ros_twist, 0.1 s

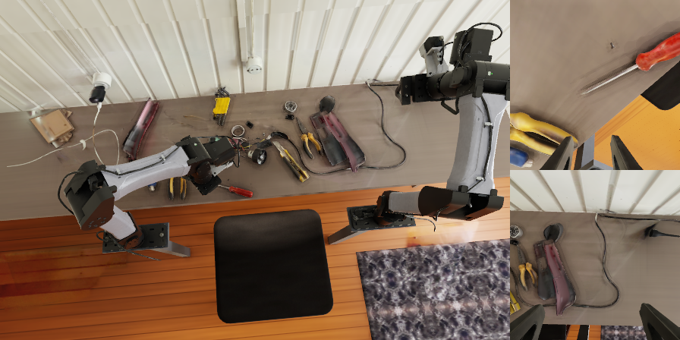R 279 -440 302, 48 1 -88, 2 -100 0, 92. L 139 159 71, 0 6 -100, -80 -59 -3, 37. Camera -148 14 1011, 32 -2 -95, -8 -100 -1

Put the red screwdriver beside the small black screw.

right_twist: {linear: {x: 0.000, y: 0.000, z: 0.000}, angular: {x: 0.00, y: 0.00, z: 0.00}}
right_gripper: {position: 0.092}
left_twist: {linear: {x: -0.012, y: -0.086, z: -0.005}, angular: {x: 0.07, y: 0.05, z: -0.72}}
left_gripper: {position: 0.040}
